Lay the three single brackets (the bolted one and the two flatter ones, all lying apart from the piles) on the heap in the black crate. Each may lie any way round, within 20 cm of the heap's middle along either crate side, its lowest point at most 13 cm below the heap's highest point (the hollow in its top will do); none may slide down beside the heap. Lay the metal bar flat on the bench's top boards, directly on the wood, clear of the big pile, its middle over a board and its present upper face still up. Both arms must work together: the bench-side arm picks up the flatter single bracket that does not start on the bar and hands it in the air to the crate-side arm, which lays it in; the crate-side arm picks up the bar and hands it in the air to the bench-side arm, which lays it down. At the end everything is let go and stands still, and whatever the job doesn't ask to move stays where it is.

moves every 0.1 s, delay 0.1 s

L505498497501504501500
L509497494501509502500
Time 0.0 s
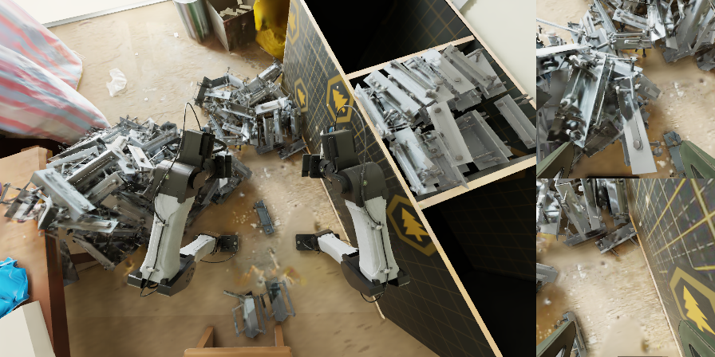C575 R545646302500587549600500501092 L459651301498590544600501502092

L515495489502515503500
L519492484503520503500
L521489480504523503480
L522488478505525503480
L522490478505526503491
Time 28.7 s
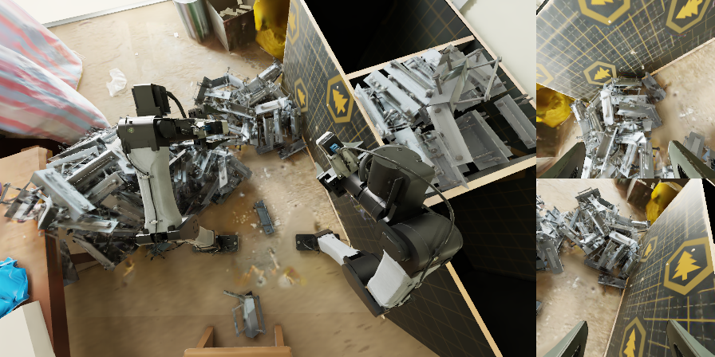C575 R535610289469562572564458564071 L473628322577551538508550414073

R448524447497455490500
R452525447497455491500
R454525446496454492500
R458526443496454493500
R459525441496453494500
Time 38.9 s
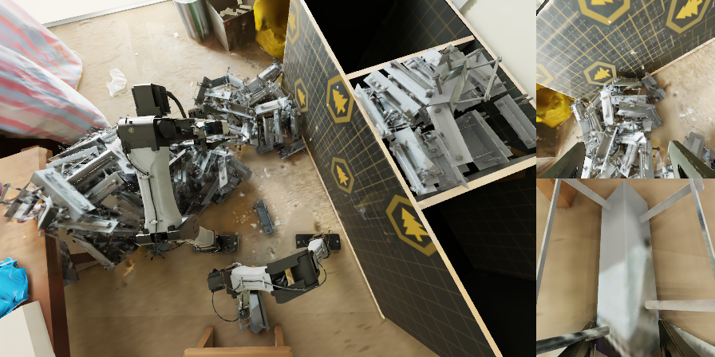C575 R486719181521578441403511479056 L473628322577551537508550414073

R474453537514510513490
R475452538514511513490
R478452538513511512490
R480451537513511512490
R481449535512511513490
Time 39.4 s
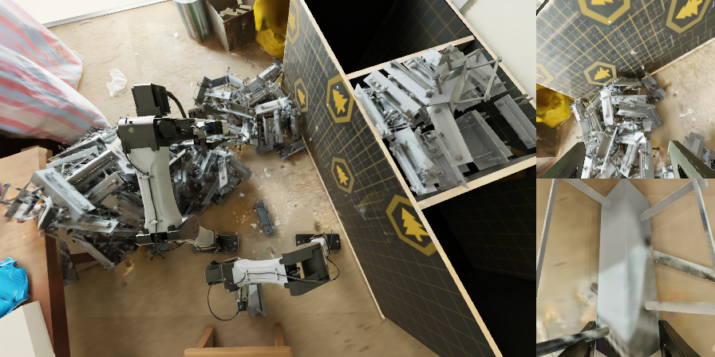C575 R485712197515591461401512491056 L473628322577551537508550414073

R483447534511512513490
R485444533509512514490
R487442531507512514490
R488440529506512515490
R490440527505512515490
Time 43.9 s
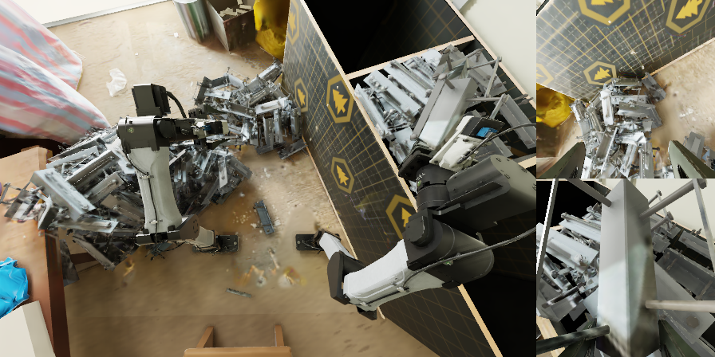C575 R598595290552540576585487449056 L473628322577551537508550414073

R511503462508518511490
R499504474505510509490
R494508481501506507490
R494511487498503506490
R495516489496502506490
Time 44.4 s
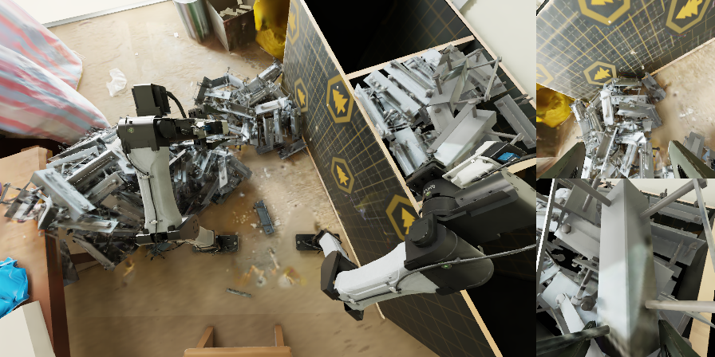C575 R602600283557546568577499437056 L473628322577551537508550414073

R496512490496501504490
R495509490497501503490
R496507491497501502490
R496507491497501502490
R496507491497501502490
R496507491497501502490
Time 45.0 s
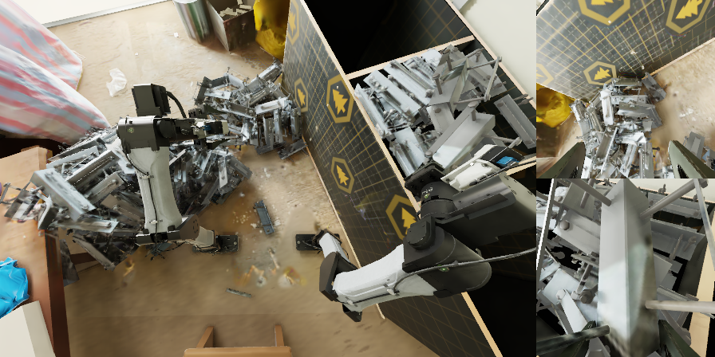C575 R601600282556547568577500436056 L473628322577551537508550414073

R497506493497500501490
R498506494
R498505495
R499504498
R500502499
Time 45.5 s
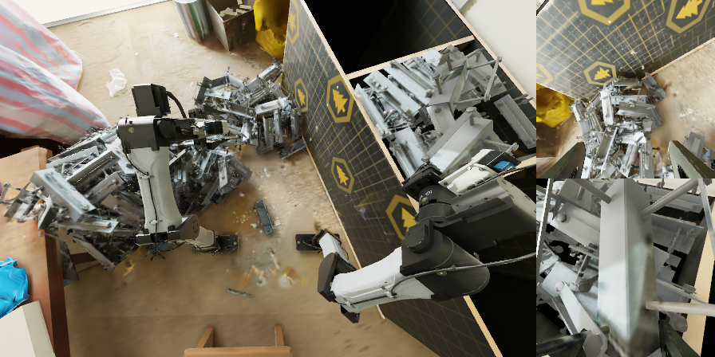C575 R601601280556548567577500436056 L473628322577551537508550414073

R501502500
hold
hold
hold
hold
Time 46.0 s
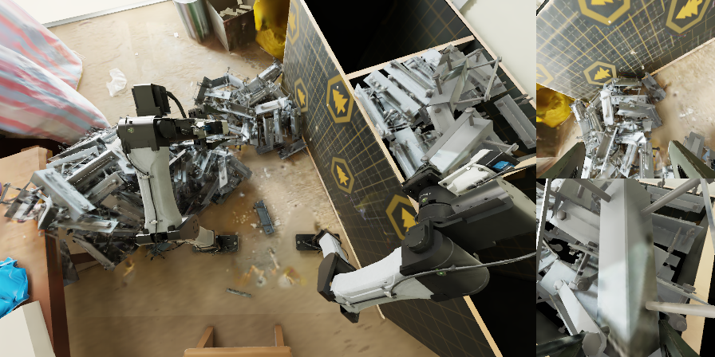C575 R601601280556549567577499436056 L473628322577551537508550414073

R500501500500500501516
R500501500500500501516
R500500501500500500514
R501491503503500498500
R500492503503500498500
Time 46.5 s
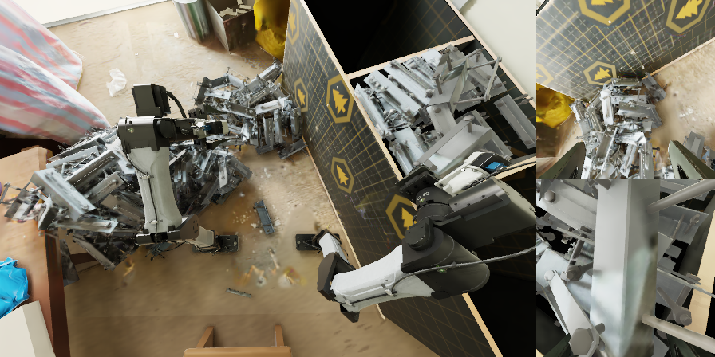C575 R601605279555553564577499436071 L473628322577551537508550414073

R501492503503500498500
R501492501503500498500
R499492500503500498500
R494485495506500496500
R491479490508501494500
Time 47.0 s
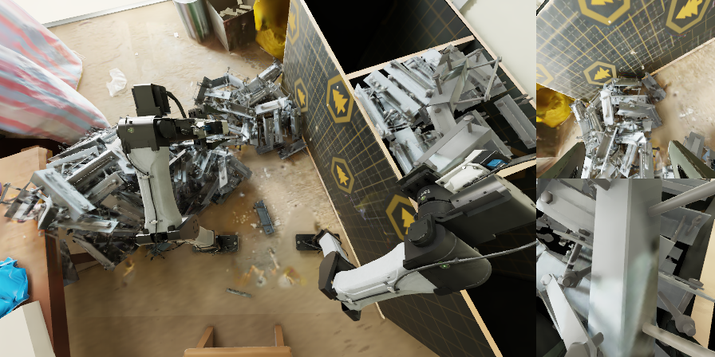C575 R602605280555553564577499436071 L473628322577551537508550414073

R485471486511500493500
R478463481514499491500
R468458491517492493500
R461459504519486496500
R450464518519478503500
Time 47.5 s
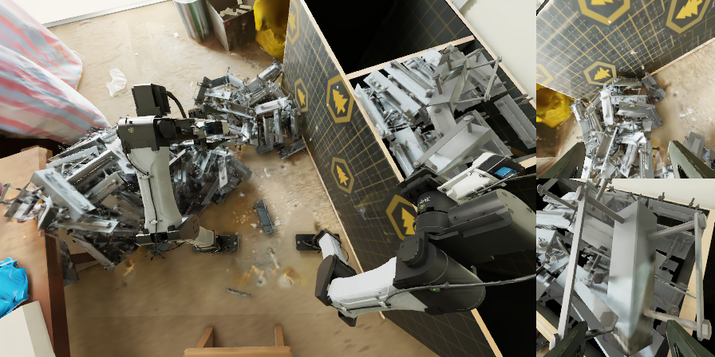C575 R594594278554538575581499442071 L473628322577551537508550414073

R442469523518472509500
R436481521513469516500
R431491518508467520500
R422504509500464524471
R417513500494463526471
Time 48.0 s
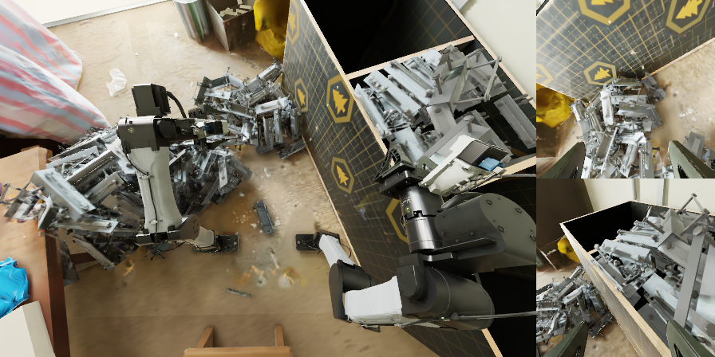C575 R568588287511533594597518482056 L473628322577551537508550414073

R417519489489464525486
R419524481484465524500
R424531472478467521500
R427533466475468518500
R432535459473469514500
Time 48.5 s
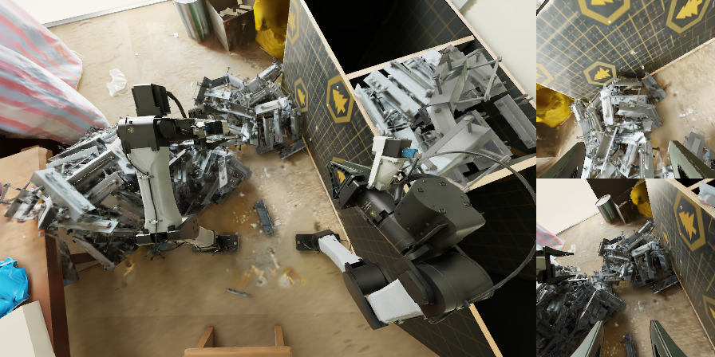C575 R534600281456550574588542524042 L473628322577551537508550414073

R436538454471470510500
R441539448471471505500
R445540445471472501500
R453542441472474496500
R458543438473475493500
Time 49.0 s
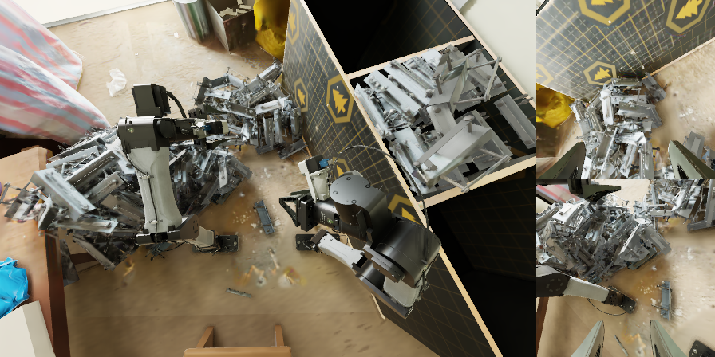C575 R509618262433570527573554542042 L473628322577551537508550414073

R466545435475475488500
R472544432477476486500
R480544430481476484500
R486544429484476482500
R491545430488476479500
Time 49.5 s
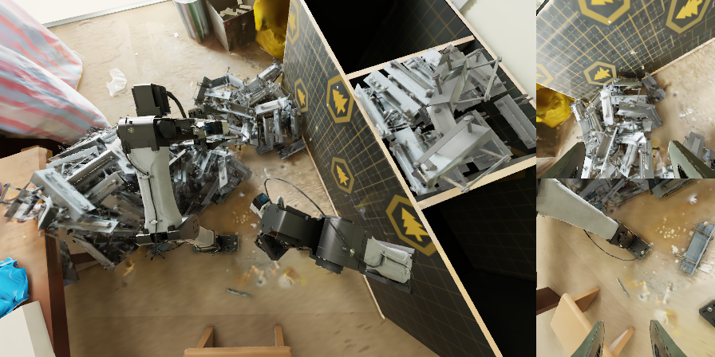C575 R496640234452586484567548557042 L473628322577551537508550414073

R495546431491476478500
R496550435496477476500
R496552439499477476500
R491549451503481479500
R487546463506484482500
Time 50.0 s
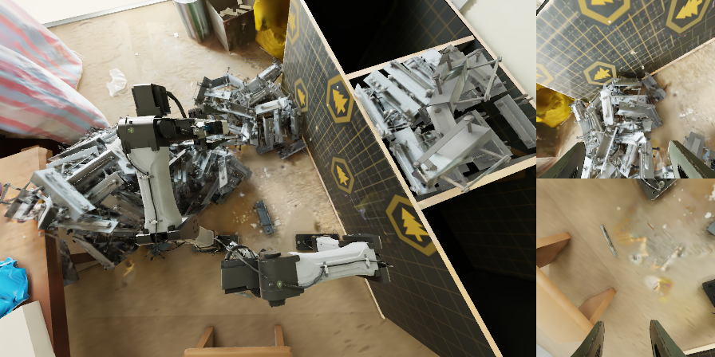C575 R493662207493595470555529579042 L473628322577551537508550414073

R484538474507487488500
R481531480507489493500
R477524483506490498500
R475523484506490500500
R474525484506490500500
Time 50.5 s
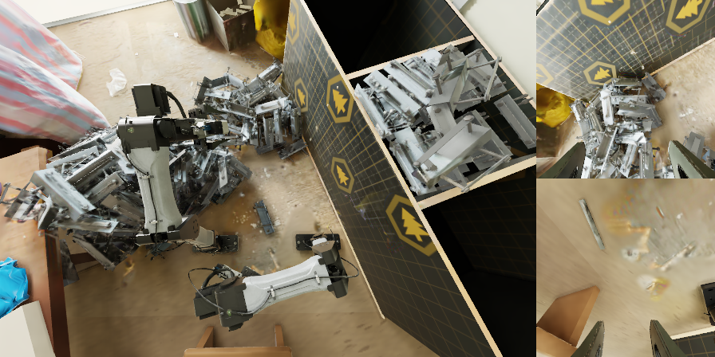C575 R487678198513597480545512589042 L473628322577551537508550414073

R473526484506490501500
R471527483506490502500
R470527483506491503500
R470527482505491504500
R471527483505491504500
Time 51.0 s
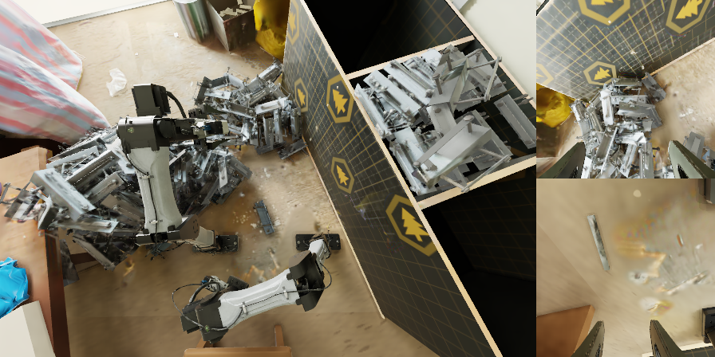C575 R477692190516598490533504594042 L473628322577551537508550414073

R471529482505491505500
R469533480505491506500
R472535481504492505500
R476535483504493505500
R485534489503495504500
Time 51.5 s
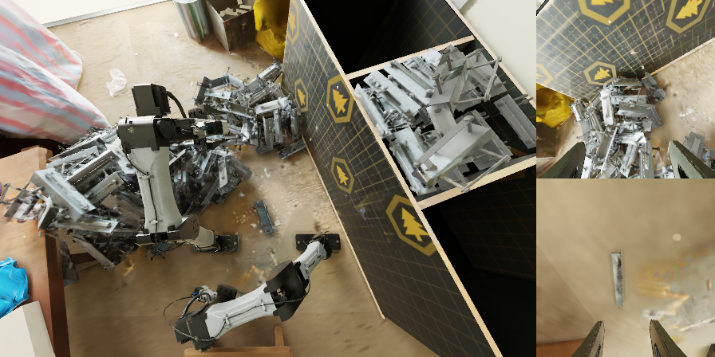C575 R466708183513599498522499597042 L473628322577551537508550414073

R491534493502497503500
R499530499
R505529502
R506520502
R504511501
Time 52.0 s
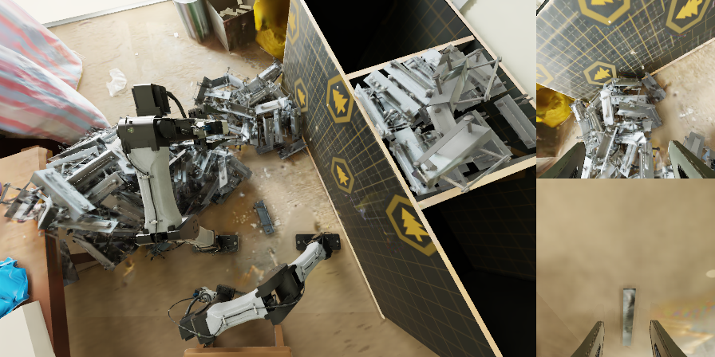C575 R464719181510600499520499598042 L473628322577551537508550414073

R502506500
R502505500
R502505500
R502504500
R501502499
